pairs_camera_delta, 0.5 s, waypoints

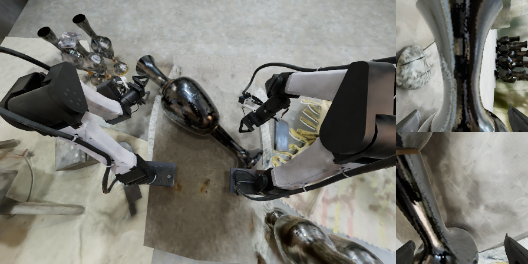R 224 -25 585, -31 46 83, 77 -40 51, 91. L -249 -229 635, 45 -70 55, 30 -46 -83, 92. Camera 709, -4 -26 -97

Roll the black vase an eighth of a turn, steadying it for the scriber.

R: position x=-23 y=+57 z=-23 rotation rx=+2.7 ry=-15.0 rz=-4.8 grip=+1 | L: position x=+0 y=+0 z=+0 rotation rx=+0.1 ry=+0.0 rz=+0.1 grip=+1
